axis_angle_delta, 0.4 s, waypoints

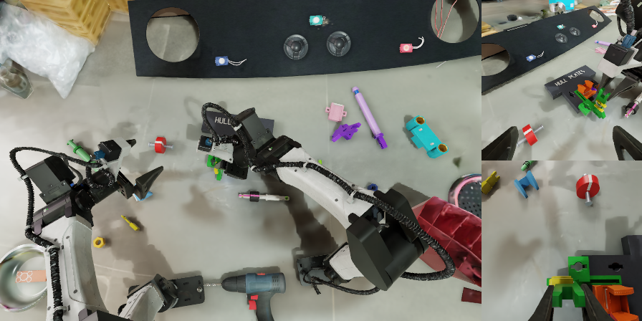R 319 41 119, 19 63 -75, 95 -30 0, 27. L 324 209 224, 58 -74 -34, -79 -62 0, 94. Camera 87 17 829, 30 -5 -95, -15 -99 0

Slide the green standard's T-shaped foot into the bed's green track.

right position: 0.9 -0.4 -0.4; rotation: 0.21 0.17 0.96 0.1; gripper: 0.0
left rotation: -0.05 0.87 0.49 0.2
